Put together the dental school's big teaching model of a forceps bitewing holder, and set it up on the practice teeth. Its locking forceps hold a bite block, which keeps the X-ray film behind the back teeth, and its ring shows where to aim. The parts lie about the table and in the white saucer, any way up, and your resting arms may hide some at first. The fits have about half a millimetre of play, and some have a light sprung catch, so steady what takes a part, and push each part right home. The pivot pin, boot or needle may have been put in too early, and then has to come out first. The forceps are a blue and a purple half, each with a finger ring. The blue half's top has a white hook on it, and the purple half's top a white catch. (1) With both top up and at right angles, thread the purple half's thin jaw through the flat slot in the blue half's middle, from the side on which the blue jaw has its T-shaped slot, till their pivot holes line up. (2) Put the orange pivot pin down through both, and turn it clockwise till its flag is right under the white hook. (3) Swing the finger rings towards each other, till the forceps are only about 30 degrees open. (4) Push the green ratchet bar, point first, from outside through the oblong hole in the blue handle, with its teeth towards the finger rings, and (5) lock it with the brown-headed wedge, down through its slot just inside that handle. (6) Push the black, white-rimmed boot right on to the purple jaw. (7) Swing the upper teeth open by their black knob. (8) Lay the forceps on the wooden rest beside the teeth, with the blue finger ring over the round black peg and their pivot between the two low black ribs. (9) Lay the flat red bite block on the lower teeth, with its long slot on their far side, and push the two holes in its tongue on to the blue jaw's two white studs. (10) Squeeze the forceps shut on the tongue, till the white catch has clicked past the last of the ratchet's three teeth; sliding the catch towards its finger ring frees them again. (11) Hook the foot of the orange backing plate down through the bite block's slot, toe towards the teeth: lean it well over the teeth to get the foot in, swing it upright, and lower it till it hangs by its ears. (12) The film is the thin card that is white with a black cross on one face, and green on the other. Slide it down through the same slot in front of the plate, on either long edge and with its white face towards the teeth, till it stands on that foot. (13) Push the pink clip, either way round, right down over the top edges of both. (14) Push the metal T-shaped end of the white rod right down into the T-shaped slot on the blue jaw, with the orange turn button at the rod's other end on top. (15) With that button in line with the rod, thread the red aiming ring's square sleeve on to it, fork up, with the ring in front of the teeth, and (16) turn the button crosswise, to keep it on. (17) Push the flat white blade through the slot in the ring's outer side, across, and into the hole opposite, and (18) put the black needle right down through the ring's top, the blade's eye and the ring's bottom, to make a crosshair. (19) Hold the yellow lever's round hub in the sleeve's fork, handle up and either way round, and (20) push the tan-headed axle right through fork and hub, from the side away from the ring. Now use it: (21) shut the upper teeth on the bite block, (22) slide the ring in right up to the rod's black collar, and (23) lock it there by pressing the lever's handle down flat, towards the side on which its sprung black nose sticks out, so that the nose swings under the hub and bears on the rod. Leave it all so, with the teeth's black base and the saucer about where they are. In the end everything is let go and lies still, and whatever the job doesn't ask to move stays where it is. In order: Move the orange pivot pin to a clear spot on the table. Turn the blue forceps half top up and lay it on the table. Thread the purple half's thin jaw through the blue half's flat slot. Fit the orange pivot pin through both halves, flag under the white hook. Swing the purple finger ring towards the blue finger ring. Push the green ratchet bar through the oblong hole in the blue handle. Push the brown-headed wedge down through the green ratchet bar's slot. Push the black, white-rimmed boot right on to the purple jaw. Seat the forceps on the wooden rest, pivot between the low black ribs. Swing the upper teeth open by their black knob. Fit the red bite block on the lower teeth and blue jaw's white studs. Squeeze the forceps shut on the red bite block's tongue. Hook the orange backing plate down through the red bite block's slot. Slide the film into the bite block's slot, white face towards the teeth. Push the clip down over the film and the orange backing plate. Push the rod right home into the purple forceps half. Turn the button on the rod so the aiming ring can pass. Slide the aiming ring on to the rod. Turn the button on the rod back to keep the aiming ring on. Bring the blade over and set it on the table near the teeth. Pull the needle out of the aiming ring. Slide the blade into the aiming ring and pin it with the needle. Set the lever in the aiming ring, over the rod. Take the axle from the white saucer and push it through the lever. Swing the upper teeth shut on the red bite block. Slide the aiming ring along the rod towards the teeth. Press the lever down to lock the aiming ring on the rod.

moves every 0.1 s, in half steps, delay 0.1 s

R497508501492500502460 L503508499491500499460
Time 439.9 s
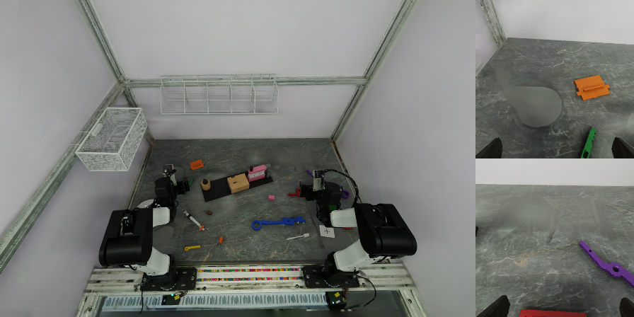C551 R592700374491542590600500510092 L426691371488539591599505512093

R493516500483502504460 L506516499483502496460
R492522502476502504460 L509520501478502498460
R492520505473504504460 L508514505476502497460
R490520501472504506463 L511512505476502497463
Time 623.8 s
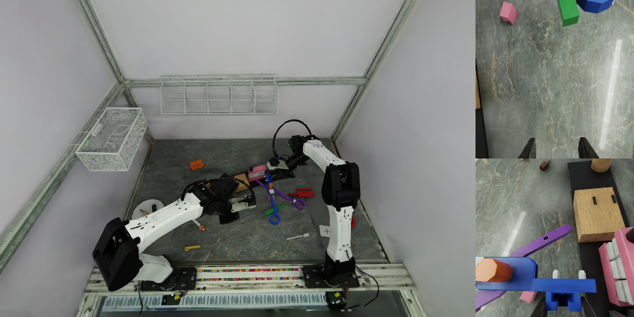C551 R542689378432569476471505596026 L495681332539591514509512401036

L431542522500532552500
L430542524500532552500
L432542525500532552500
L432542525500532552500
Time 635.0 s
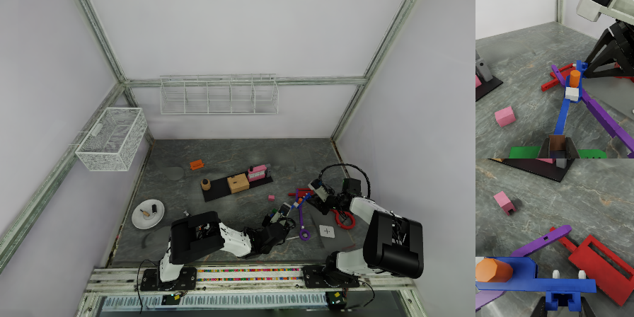C551 R587702355445570546568506573026 L544693330555532577580505441013

L513486494501500487490
L513484494501500487490
L513482494501500487490
L513484494501500487490
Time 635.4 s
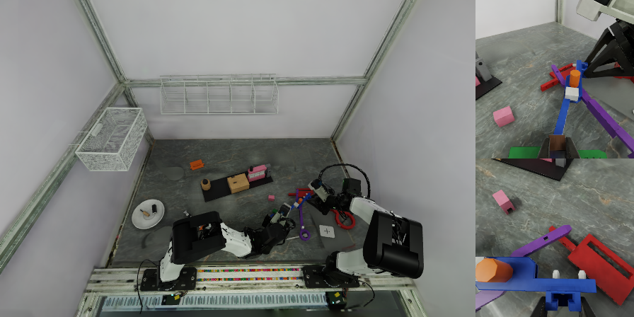C551 R588702355446570546568505573026 L545693330555531577581505441013

L512484493500500488490
L512484493502500489490
L510484495502500489490
L508484498501500491490
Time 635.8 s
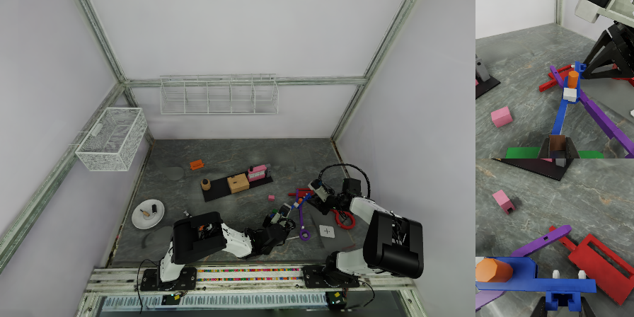C551 R588702355446570546568505573026 L546693329556530577580503441013

L504486500502498494490
L503488502
L503490502
L503492502
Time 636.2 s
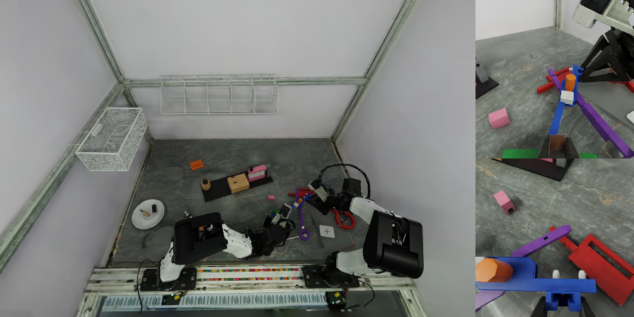C551 R587702355445570545568506573026 L546693329556528578581502441013

L503492502
L503494499
L502496501
hold
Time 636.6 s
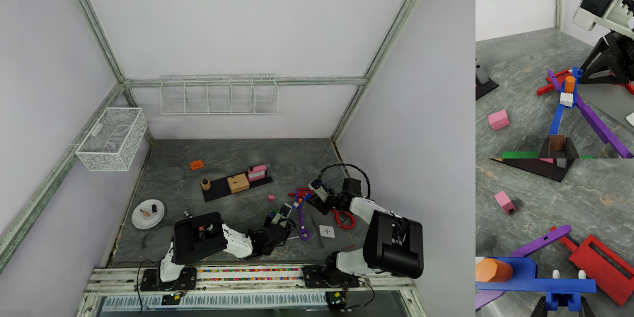C551 R587702355445570545568506573026 L546692329556528578581501441013

hold
L499502497
L500506496497500501490
L500506496
L499506497
L498508499
L498508499
L498508499
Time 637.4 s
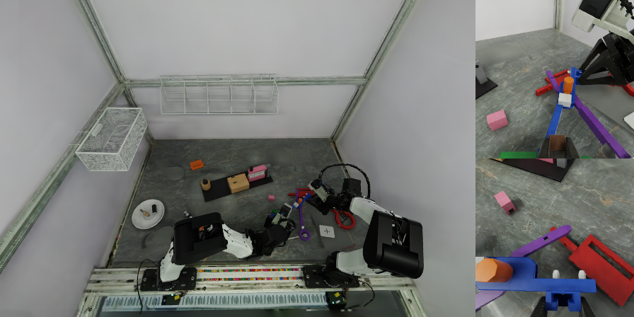C551 R587702355445570545568506573026 L547692329556528578581500441013

L498508499
L498508499
L498508499
L498506499
L498506499
L498504499
hold
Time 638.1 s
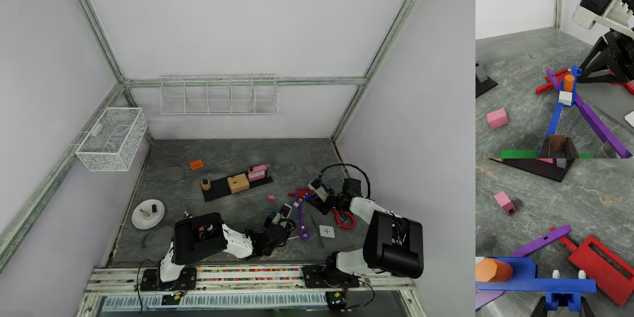C551 R587702355445570546568506573026 L546692329556528578581500441013

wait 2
L499502502
L500508500
L500514500
L500518500
L502516501
L502512501
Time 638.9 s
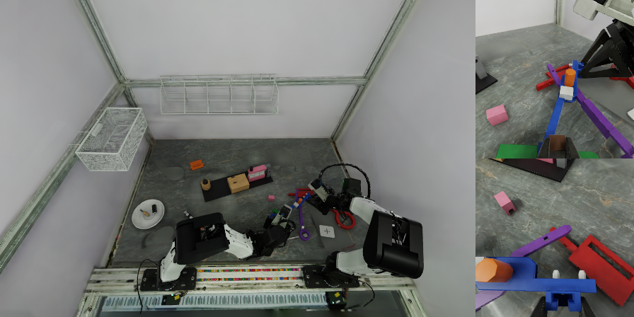C551 R587702355445570546568506573026 L546695329556529578581501441013

L500516500
L500512500
L498506499
hold
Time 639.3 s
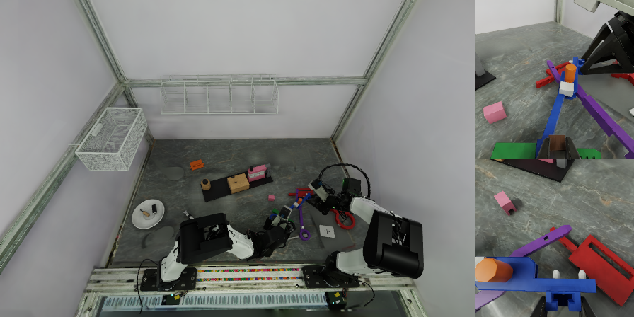C551 R587702355445570546568506573026 L547697329555529578581501442013

hold
L498502499
hold
L498502499
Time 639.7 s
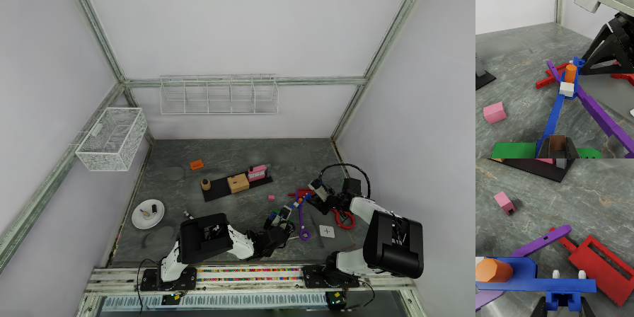C551 R587702355445570546568506573026 L547697329556529578581501442013

hold
hold
hold
hold
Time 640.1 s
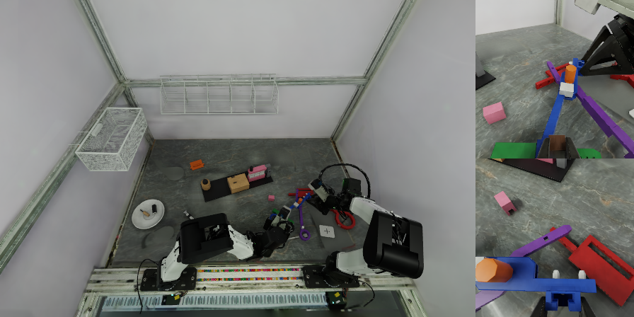C551 R587702355445570546568506573026 L546697329556528578581500442013

hold
L498502499501502503519
L498502499501502503519
L500502500501502503516
hold
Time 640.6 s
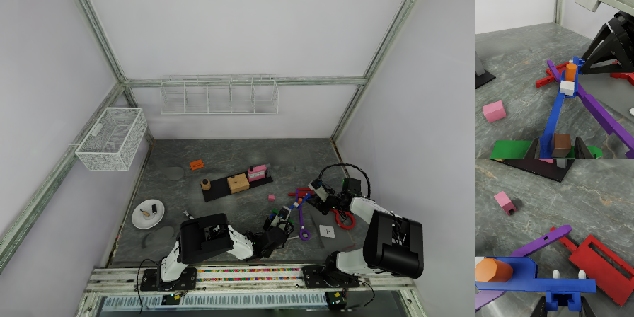C551 R587702355445570545568506573026 L546698329556529578581500441030

hold
hold
L493494493
L487492487500498500500
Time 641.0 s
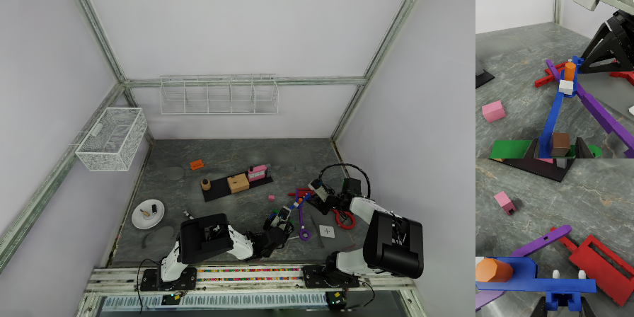C551 R587702355445570545568506573026 L546698329557529577581501441031

L481490481
L484482480
L482478484
L484474488500496496500
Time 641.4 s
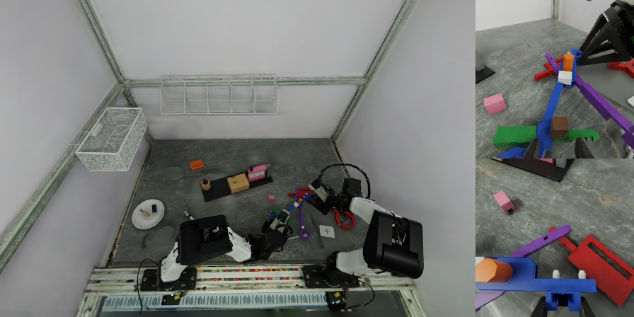C551 R588702355445570546568505573026 L544699326557530576580503440031

L484472488502496494500
L485470486502496494500
L489472488502496494500
L492472495500494493500
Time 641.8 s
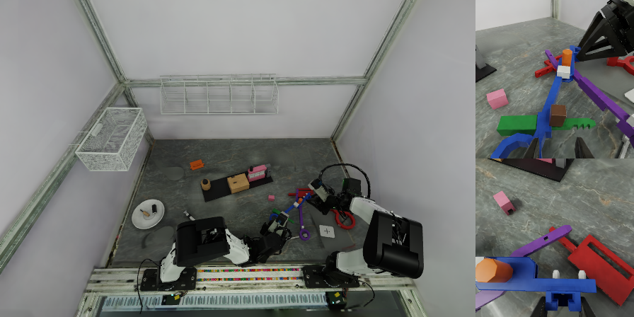C551 R588702355445570546568506573026 L543699323557531576579504439031

L493472500500494493500
L493474503500494493500
L494474501500494493500
L494476501500496493500
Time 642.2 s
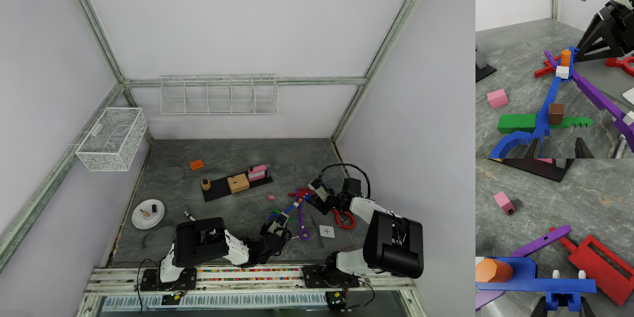C551 R587702355445570546568506573026 L543698323557530577580503440031

L494480501500496496500
L496488500
hold
L498504499
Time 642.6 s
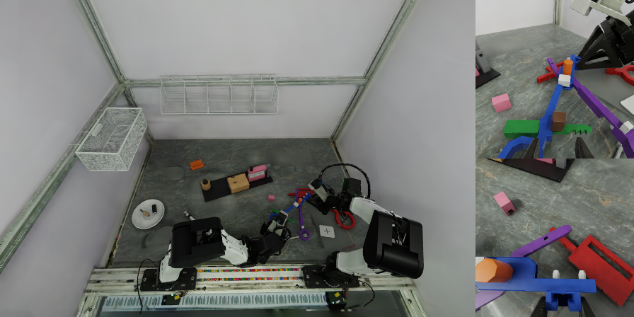C551 R587702355445570546568506573026 L542695323556528578581501441031

L500504500
hold
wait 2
L485492490498498503500
L469482478496496509500
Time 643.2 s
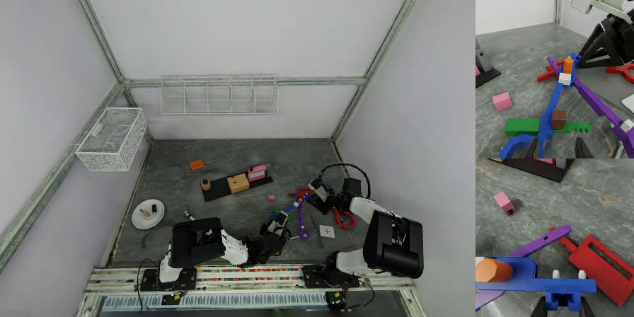C551 R587702355445570546568506573026 L542695323556529578581502441031

L445470472491494506500
L429464474486492503500
L440480486488490504500
L433504497486488507496
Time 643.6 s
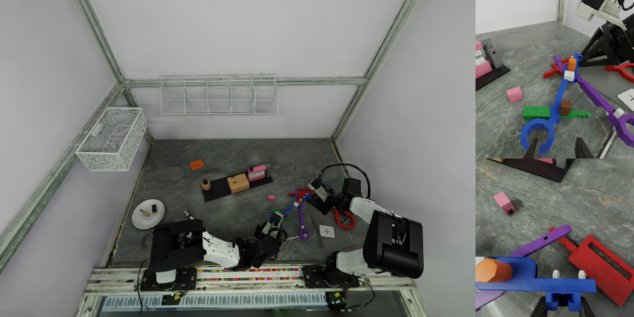C551 R587702355445570546568506573026 L533687318554532578582499443031

L424522504482486510500
L406530506478486512500
L431518508484488506500
L430516512484488506500
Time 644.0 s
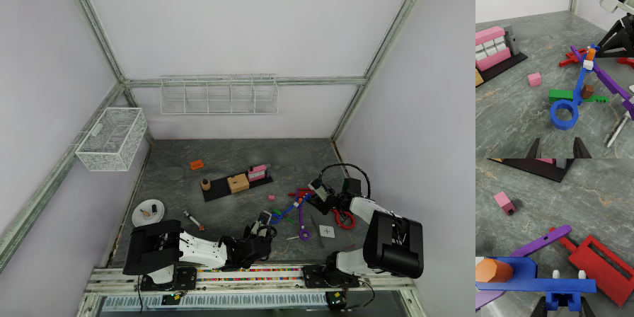C551 R587702355445570546568506573026 L522687318548540578586497448028

L426524512480488509500
L409526513477486509500
L432518509481490507500
L434524507481492507500
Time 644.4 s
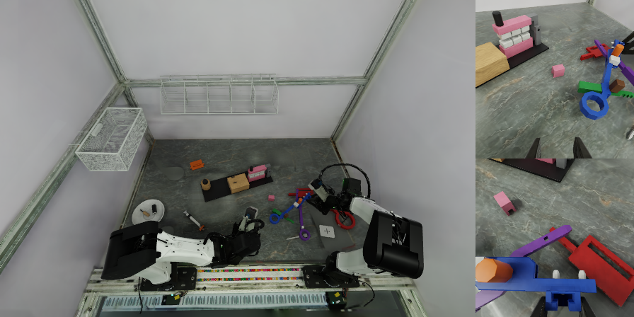C551 R587702355445570546568506573026 L510687320542546578589494455028

L427532506479492510500
L411532509476490511500
L436524504480494509500
L437526502478494508500
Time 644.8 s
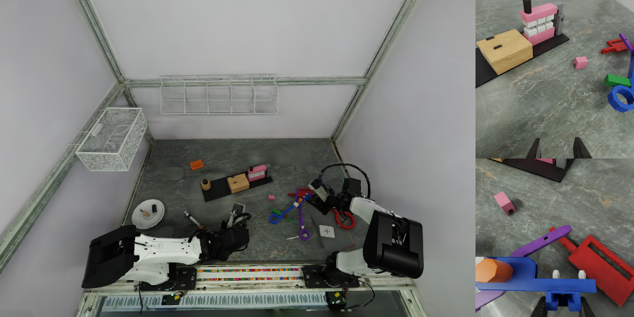C551 R587702355445570546568506573026 L499688322537553577592492462028

L431532501475494510500
L413534506474492512500
L409530506473492509500
L411534502470494509500
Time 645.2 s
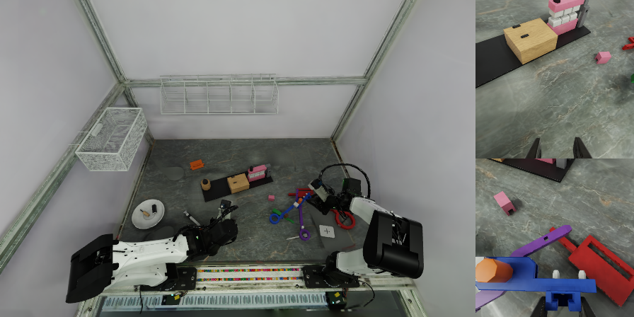C551 R587702355445570546568506573026 L487688324531560574594489469028

L416536498470496509500
L418534498472498510500
L418534498470500509500
L425532499473502509500
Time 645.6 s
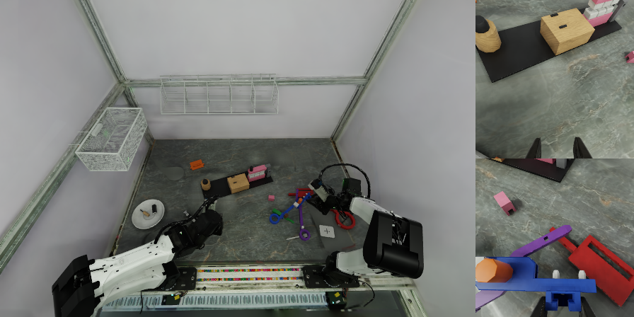C551 R587702355445570546568506573026 L473690326525568570597486479028

L426530500473502509500
L429530500474504507500
L430526502475504505500
L432520506476502504500
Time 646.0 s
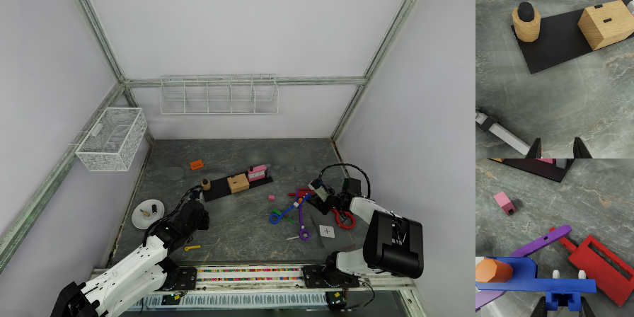C551 R587702355445570546568506573026 L458692329517575564599487489028

L435516508479504503500
L436508514480502501500
L460496515488506500500
L464496515488506500500
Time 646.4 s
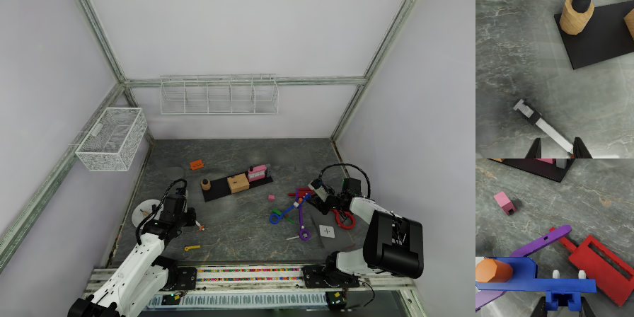C551 R587702355445570546568506573026 L445694331509582557599489500028

L461496516488504500500
L445496522488496500500
L441496526490494501500
L436498526488494500500
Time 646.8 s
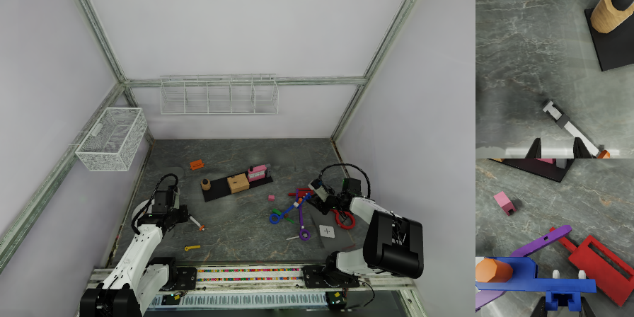C551 R587702355445570546568506573026 L436696333505586550599490507028

L430500524486492500500
L424500525486492500500
L445500522489496498500
L445502522489498498500
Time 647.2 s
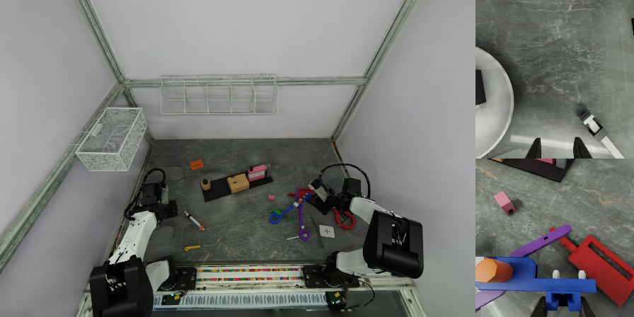C551 R587702355445570546568506573026 L424696336499590543598493517028

L440504523487496499500
L427504525485492497500
L444502521488494497500
L453502515489496498500
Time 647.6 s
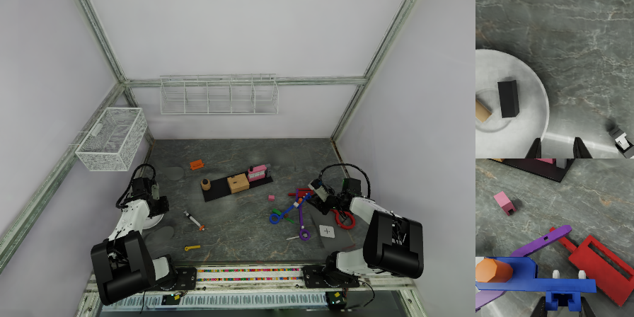C551 R587702355445570546568506573026 L413697339497593536597494524028

L461504513489498498500
L459506512489498498500
L463506510491498499500
L469504508493498500500
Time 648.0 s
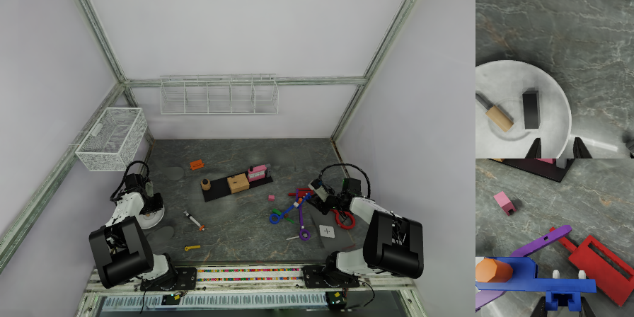C551 R587702355445570546568506573026 L408698341496595532596495527028

L480502506
L481502507494500498500
L481502507
L478502508494498498500
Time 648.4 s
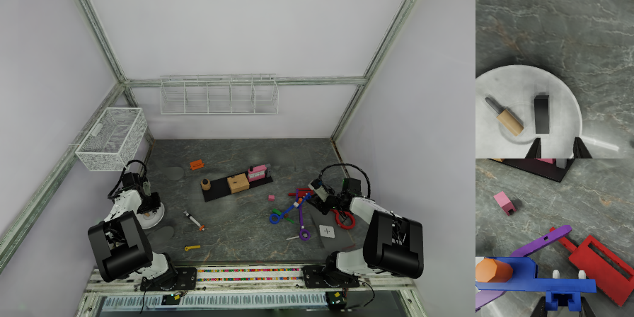C551 R587702355445570546568506573026 L405698342495595530596496528028

L478502508
L478502508494498498500
L482502505
L486500507
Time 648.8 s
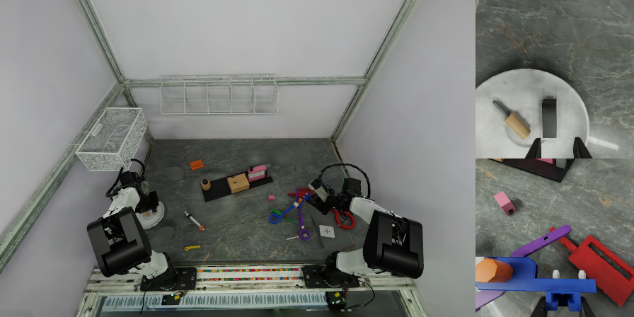C551 R587702355445570546568506573026 L403699342495596527595496530028

L489496510
L489496510
L489496510
L491496511
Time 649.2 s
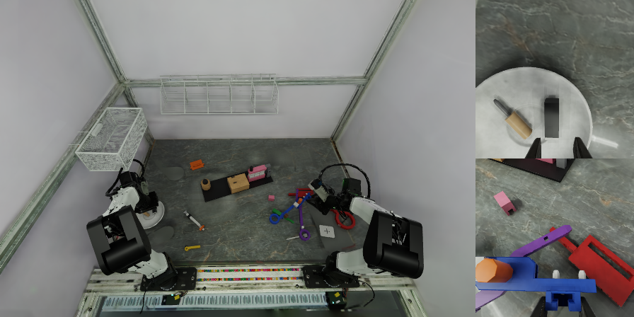C551 R587702355445570546568506573026 L403699342495596527595497530028

L491494511
L494494510
L496494507
L497494508
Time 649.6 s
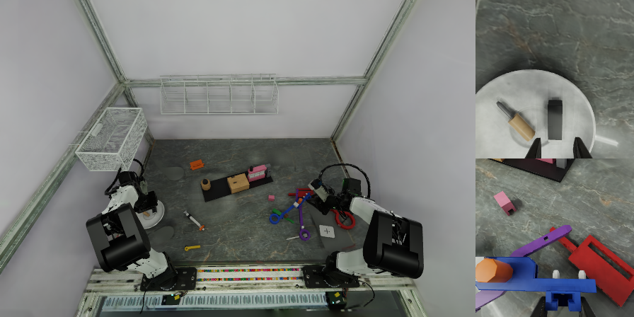C551 R587702355445570546568506573026 L402699342495597526595497530028

L497494508
L497494508
L497494508
L497494508
L497494508
L497494508
L497494508
L497494505
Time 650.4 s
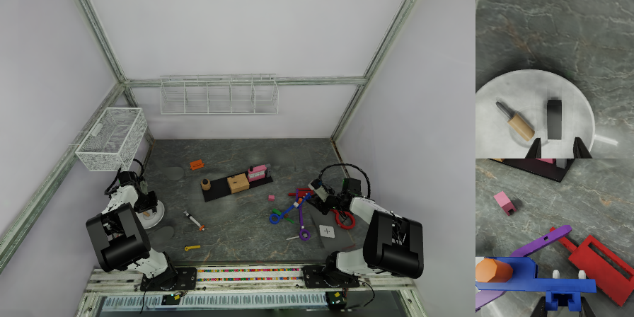C551 R587702355445570546568506573026 L402699342496597526595496530028

L495508516507500497500
L492520523509498494500
L490528527512498493500
L496532517508500491500
L508538503501500491500
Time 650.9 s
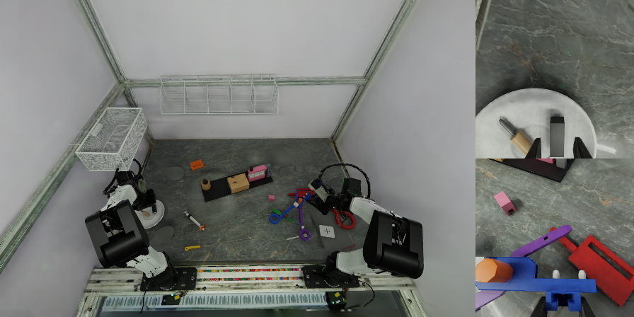C551 R587702355445570546568506573026 L399700347496594533595493531028

L514544490494500491500
L519548481488500492500
L523552475485500490500
L527554470483502489500
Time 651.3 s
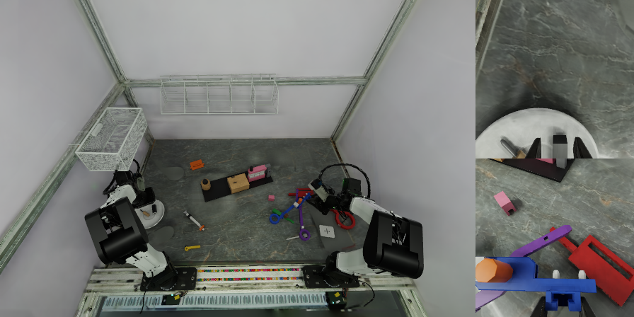C551 R587702355445570546568506573026 L397701350496593537595492531028

L530558467481502488500
L532552466483502489500
L532548466483502489500
L531544463483500489500
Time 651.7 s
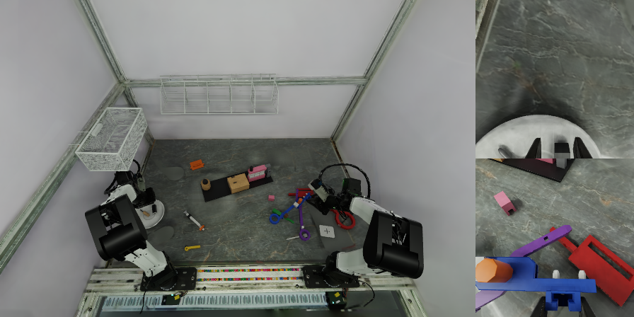C551 R587702355445570546568506573026 L397703350496593537595492531028

L532544461483500489500
L533544459481500488500
L533544459481500488500
L529540462483500489500
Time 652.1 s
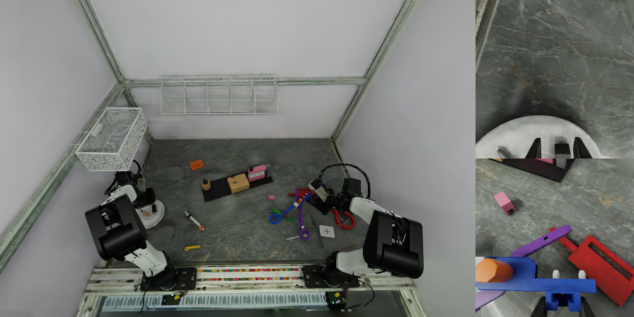C551 R587702355445570546568506573026 L398705349497594535595492531028

L523528472487500491500
L514512483493500496500
L507504493
L503502495
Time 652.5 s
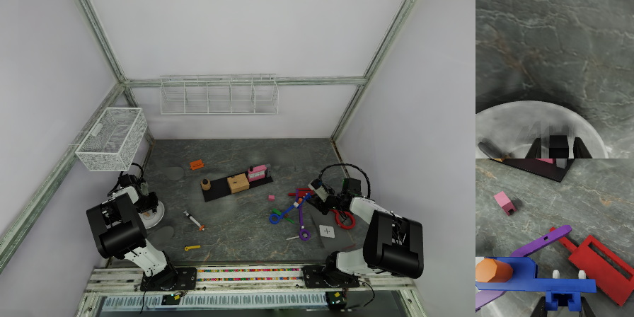C551 R587702355445570546568506573026 L400708346500595530594490531028

L501498498
hold
L499496502
hold
L499496502
L499496502
L499496502
hold
L499496502
L499496502500500500479
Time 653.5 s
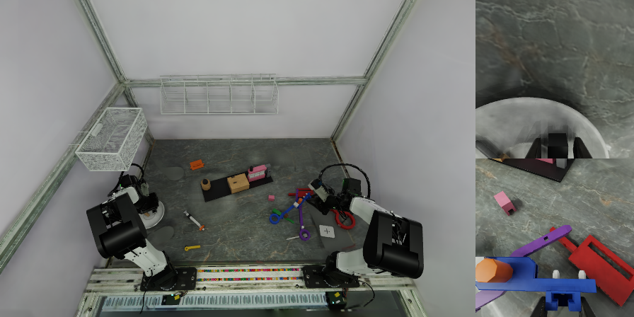C551 R587702355445570546568506573026 L400709346500596529594490531028

L499496502500500500479
L499496502500500500491
L498496503502500501493
L498496503502500501493
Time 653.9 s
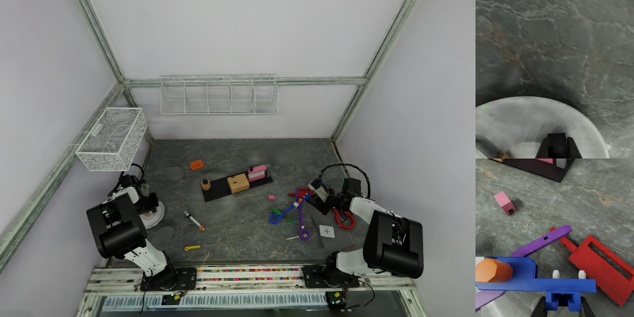C551 R587702355445570546568506573026 L400708345501596529594490531015

L498496503502500501493
L507472493496490500490
L517448485491478499490
L543442489494470501490
L560452496497466505490
L573474494497466505490
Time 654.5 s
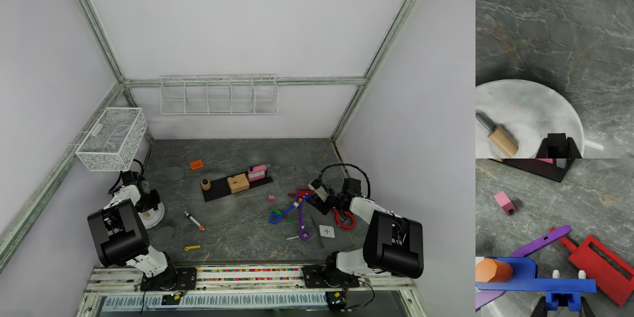C551 R587702355445570546568506573026 L408700346498596529592490539015

L500500500500500500490
L500500500500500500490
L482506498
L496508502
